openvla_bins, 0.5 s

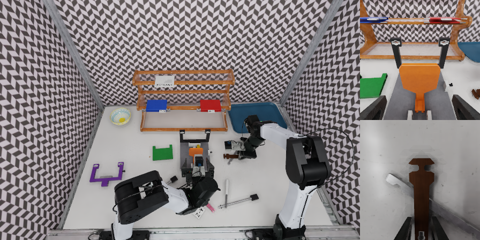R 304 181 950, -22 61 76, 5 -77 64, 26. L 74 183 841, -1 -66 75, 100 -3 -1, 89. Camera 875, -2 -63 -77

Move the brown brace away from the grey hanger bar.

128 128 128 129 128 128 0 128 128 128 128 128 128 245
